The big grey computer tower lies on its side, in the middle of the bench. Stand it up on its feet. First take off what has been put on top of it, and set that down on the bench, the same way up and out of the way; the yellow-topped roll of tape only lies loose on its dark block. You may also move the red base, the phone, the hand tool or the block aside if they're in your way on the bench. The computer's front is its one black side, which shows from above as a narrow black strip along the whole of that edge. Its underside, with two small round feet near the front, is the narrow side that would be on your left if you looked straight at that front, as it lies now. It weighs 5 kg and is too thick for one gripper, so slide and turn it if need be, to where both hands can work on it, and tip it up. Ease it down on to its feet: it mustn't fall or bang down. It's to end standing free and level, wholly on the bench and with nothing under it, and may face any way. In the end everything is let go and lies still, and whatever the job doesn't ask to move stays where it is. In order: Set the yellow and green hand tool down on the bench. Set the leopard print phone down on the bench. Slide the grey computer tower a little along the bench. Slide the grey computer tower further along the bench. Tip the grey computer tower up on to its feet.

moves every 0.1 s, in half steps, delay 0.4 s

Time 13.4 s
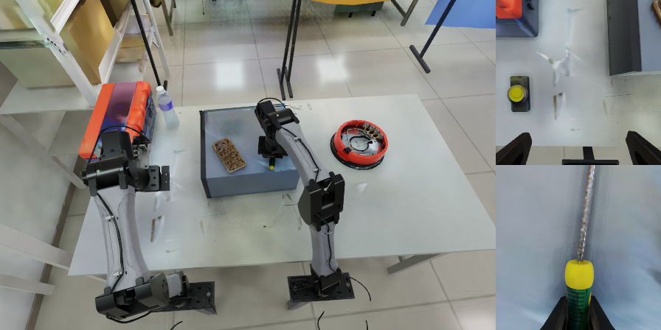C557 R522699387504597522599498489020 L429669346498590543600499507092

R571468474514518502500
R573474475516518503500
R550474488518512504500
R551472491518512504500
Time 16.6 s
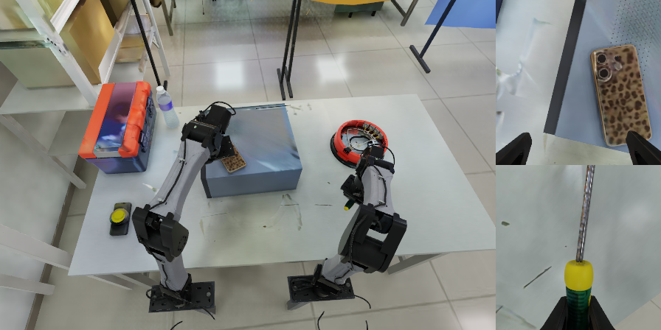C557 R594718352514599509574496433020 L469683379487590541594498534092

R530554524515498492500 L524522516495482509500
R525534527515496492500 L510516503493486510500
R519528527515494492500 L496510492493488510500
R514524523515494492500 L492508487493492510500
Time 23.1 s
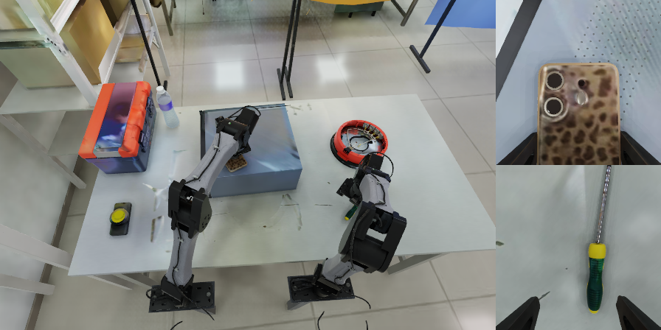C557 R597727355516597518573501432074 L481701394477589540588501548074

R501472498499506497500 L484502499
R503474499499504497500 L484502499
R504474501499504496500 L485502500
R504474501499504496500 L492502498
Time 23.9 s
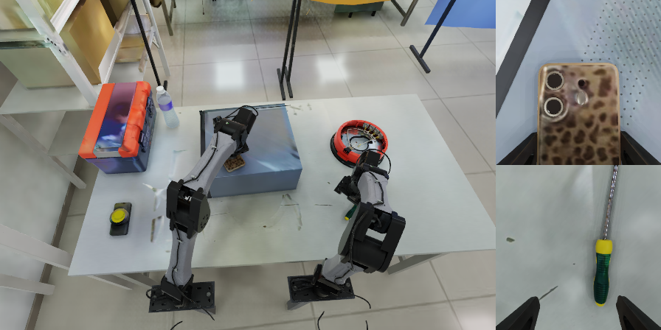C557 R595725356515597518573501432074 L479701394477589540587501549074

R504478499 L503500497
R504488495 L503502497
R502496494 L503502497
R501500496 L503502497
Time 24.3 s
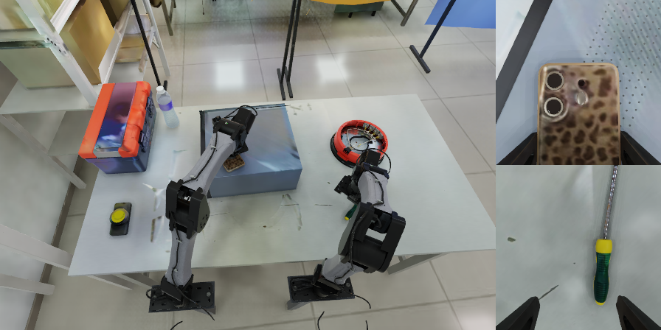C557 R595724357515597518573501432074 L479701394477589540587501549074

L503502497
L503502497
L503502497
R497500501499494502500 L503492497
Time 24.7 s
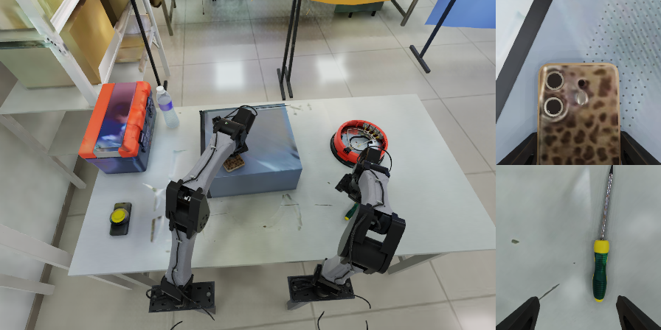C557 R595722357517597518572500431074 L479701394477589540587501549074

R495500503499488504500 L503480497
R487502507498478508500 L490470491501502498500
R482502509499468510500 L478460485
R476506511500462515500 L455460471503506499500
R472512510498458518500 L436458457503508499500
R472512510498460518500 L432456456506510500500
R474514511498460518500 L436458465510512501500
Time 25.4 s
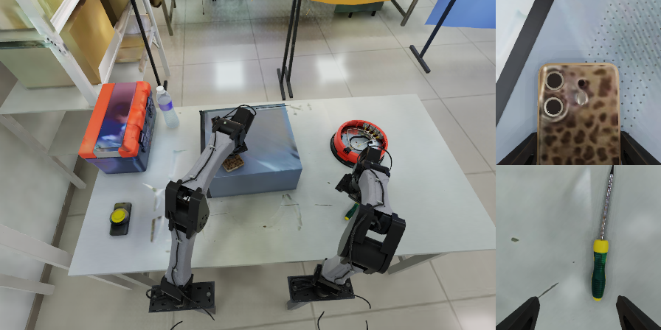C557 R595721357516597518575500433074 L478701394477589539587501549074

R474518511498460518500 L443460476515514498500
R474522509498460520500 L444460478518516497500
R477522505498470518500 L459460491517514499500
R479520506498470518500 L456460492517514499500
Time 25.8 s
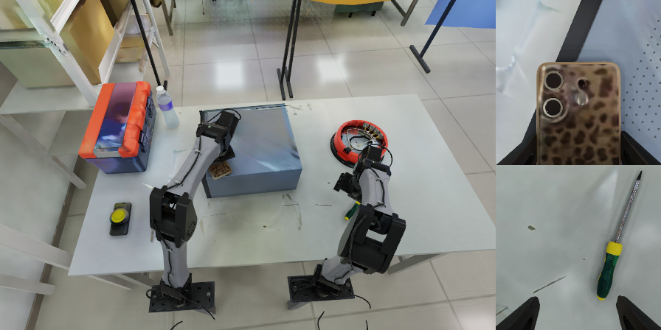C557 R592720358509597521585503447075 L466700385477592533587504549074

R479518506500468519500 L456460492517516499500
R479518508502466520500 L442460484519516500500
R482518505501472517500 L453458489518514502500
R479518506503472518500 L454458494518514502500
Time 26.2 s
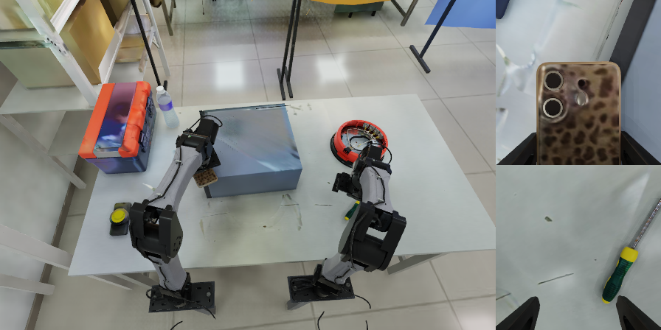C557 R588720360501598522592508461075 L455700377479592533589504546074

R477516507502470520500 L455456496520516502500
R476516509504466522500 L444458491521518500500
R481516507502472520500 L456452501523514501500
R477516505504470520500 L457454503525516502500
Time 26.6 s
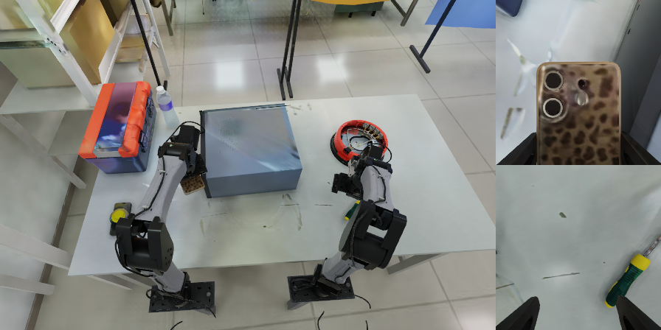C557 R586720361494597523596512473075 L444700371481593532590503543074

R474516504506468521500 L455462505525518502500
R472516508507466523500 L447470496523518501500
R472516510509464526500 L442486496524516503500
R470514509509464526500 L452500506525518506500
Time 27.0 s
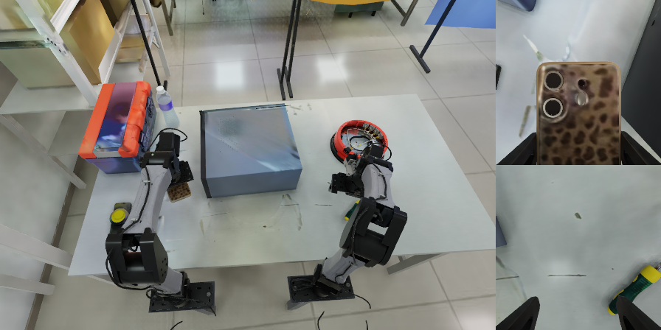C557 R584721362487596523598517486075 L434701364483593532591503541074

R468512509511464526500 L460510513525520506500
R466512508511464526500 L464518522525520506500
R468512509512466527500 L463518530529518507500
R468512509512466527500 L464522535531516508500
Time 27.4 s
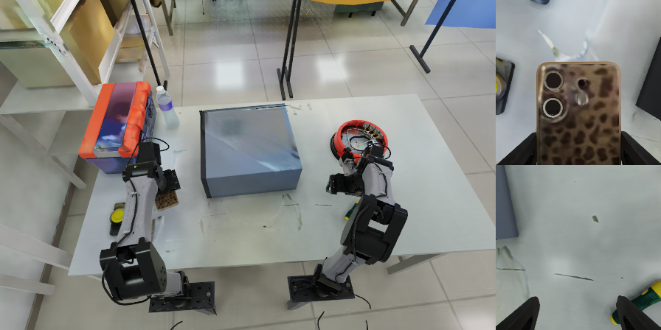C557 R581721363478595524597523501075 L424704357485594531592502539074

R474510504511474524500 L473500544531514508500
R473510506511474526500 L471500545531514510500
R470510507512474529500 L465506545532514510500
R468510509514472530500 L457526537529514509500
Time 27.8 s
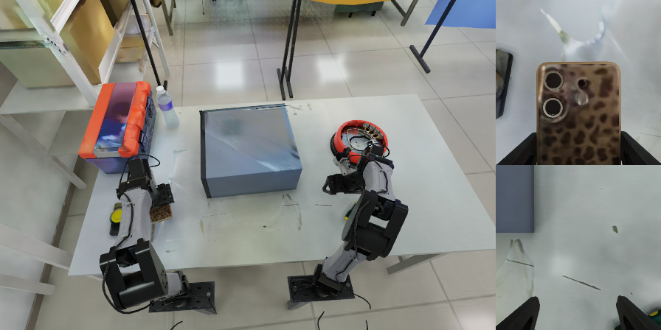C557 R578721365468592524594528518075 L418716350488595530594500535074

R471510506511478526500 L465514537526512510500
R467506506514476530500 L467516546526514510500
R463506511516472535500 L467526550526514510500
R463508511516476535500 L467526546522512509500
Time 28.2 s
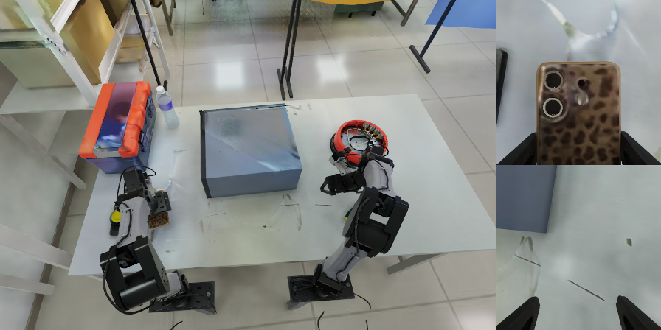C557 R575722366459588525589533531075 L414725348490594533594499533074

R458508514519474540500 L473524546520510509500
R451506516522472545500 L479516554522510509500
R444506524525472552500 L482508557524510510500
R438508529527474555500 L485506554522508509500
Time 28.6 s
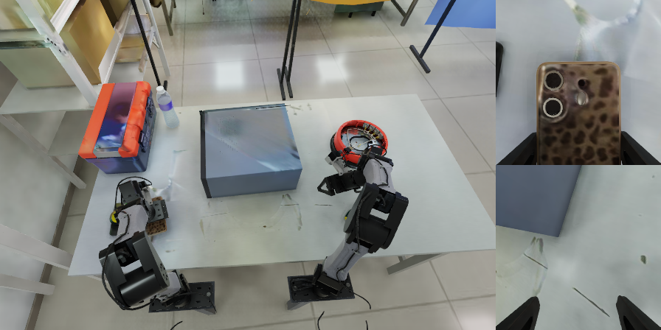C557 R572722368450583525582537543075 L410734345490593535595498531074

R448502517519482546500 L486494550520508509500
R452498518518488543500 L490492545517506507500
R452496520514492542500 L492494539515506507500
R454500521512492542500 L492496537513506504500
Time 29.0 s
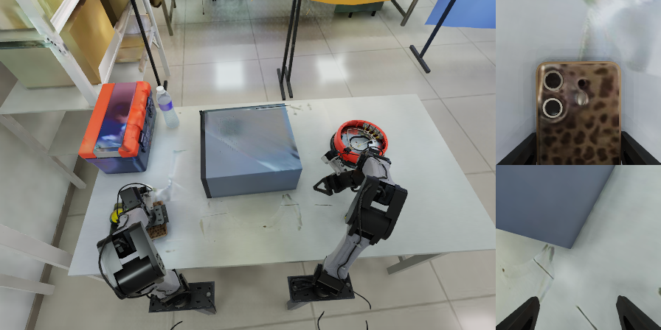C557 R567724371436573524570543556075 L409741345490593536595498530074

R459504518508494540500 L495496534511506504500
R464504516506496535500 L496496532510506503500
R469502513504498533500 L497496530510506503500
R469500511502500532500 L497496530510506503500
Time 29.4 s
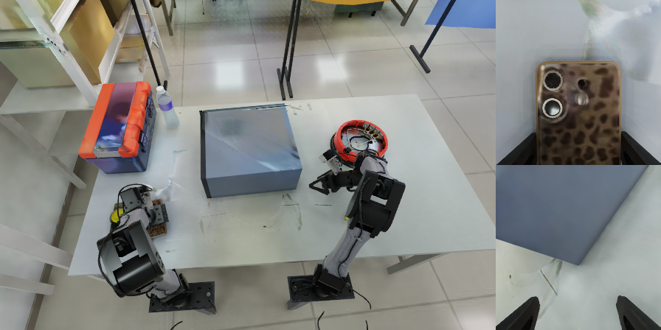C557 R562724374425561525560548564075 L408741347489591539596499529074

R471502512502500532500 L497496530510504503500
R471504512502500532500 L497496530510504503500
R476506511502500528500 L497496530510504503500
R479504506501502523500 L497496530510504503500
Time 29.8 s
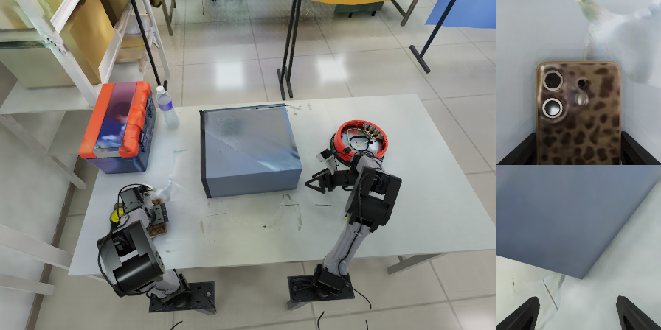C557 R559725377419554525554551567075 L407741348488591540596499529074

R486502504502502520500 L497496530510504503500
R489502503502502520500 L498496527508504502500
R489502503501502517500 L500496525508504501500
R489504503501502517500 L500496521506504500500
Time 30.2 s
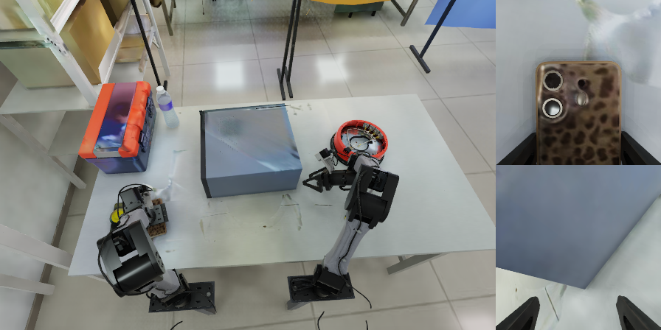C557 R556726378416548525551554567075 L407741348488591540596500529074

R489504501501502517500 L500496519504504499500
R489504501501502517500 L501496517
R489504501501502517500 L503496518
R489504501501502517500 L503496518
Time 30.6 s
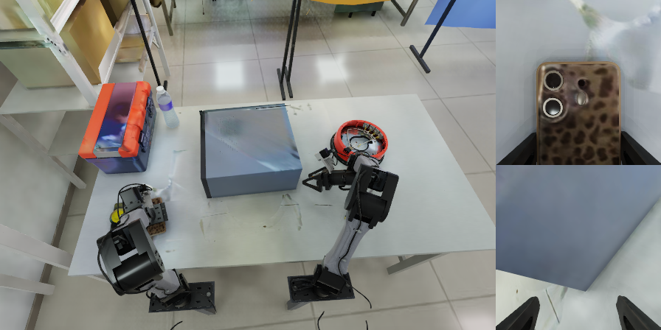C557 R556725378416547525550554567075 L407741349488590542596500529074

R489504501501502517500 L503496518
R489506501500502515500 L501496517
R492504499500500513500 L503496518
R494502498501500509500 L502496515
R496500499 L502496515
